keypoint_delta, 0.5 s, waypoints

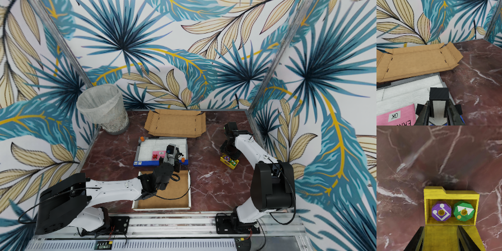R 244 725 363, 13 98 15, 75 0 -66, 41. L -56 641 334, 28 26 92, 96 1 -30, 20. Camera 798, 1 78 62, 100 -1 0

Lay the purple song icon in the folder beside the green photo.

R505480508489505477483503483 L500500500495499502505500498
